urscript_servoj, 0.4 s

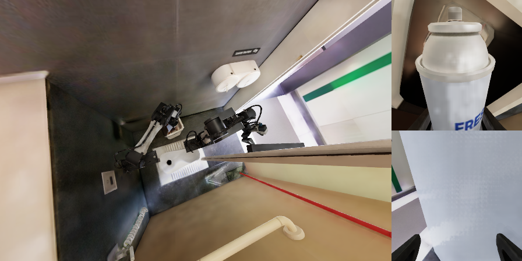R joints -80 85 26 42 70 14, -106 -523 834, -87 -48 -10, -48 87 3, 93. L joints -44 181 111 -29 -5 7, 286 -61 333, -5 16 -99, -78 -62 -6, 52. Camera -62 -25 1435, 19 -23 -95, -32 -94 16
servoj([-1.4000, 1.4775, 0.4572, 0.7352, 1.2217, 0.2408]) # right
rq_move(3) # right
servoj([-0.7746, 3.1553, 1.9306, -0.4978, -0.0842, 0.1190]) # left
rq_move(114) # left

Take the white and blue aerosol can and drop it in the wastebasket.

rq_move(0) # right
servoj([-0.7666, 3.2982, 2.0793, -0.4566, -0.0795, 0.1191]) # left
rq_move(226) # left
